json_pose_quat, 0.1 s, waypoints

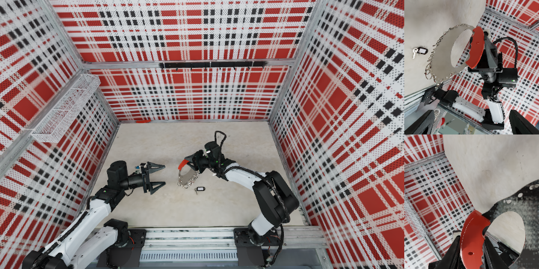R 317 12 159, 33 83 -44, -48 -25 -84, 28. L 216 118 204, 34 -91 -25, 47 -7 88, 87. Camera -121 -71 894, 64 1 -77, 0 -100 -2
{"right": {"position": [0.317, 0.012, 0.159], "rotation": [0.528, -0.792, 0.308, -0.006], "gripper": 0.028}, "left": {"position": [0.216, 0.118, 0.204], "rotation": [0.610, 0.731, 0.304, -0.021], "gripper": 0.087}}

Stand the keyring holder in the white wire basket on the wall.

{"right": {"position": [0.316, 0.017, 0.198], "rotation": [0.578, -0.768, 0.275, -0.023], "gripper": 0.009}, "left": {"position": [0.216, 0.118, 0.203], "rotation": [0.609, 0.732, 0.304, -0.019], "gripper": 0.088}}
